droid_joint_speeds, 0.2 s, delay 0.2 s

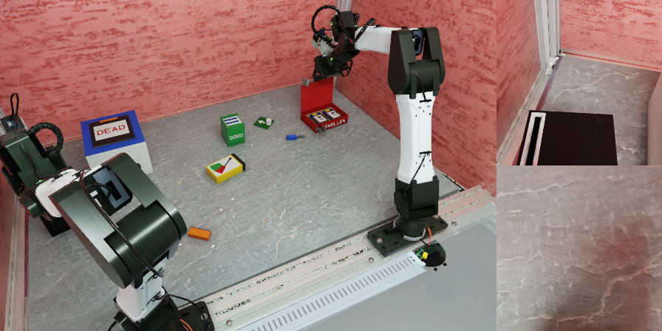R joints -11 119 102 -32 -9 -10, 550 -385 151, 66 2 -76, 5 -100 1, 33. L joints 27 73 41 12 15 4, 380 450 214, 93 18 -32, 20 -98 1, 51. Camera -322 261 701, 68 -30 -67, -41 -91 -1

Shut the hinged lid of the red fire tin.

[0.00, 0.00, 0.00, 0.00, -0.01, 0.00, 0.72, 0.00, 0.00, 0.00, 0.00, 0.00, 0.00, 0.57]
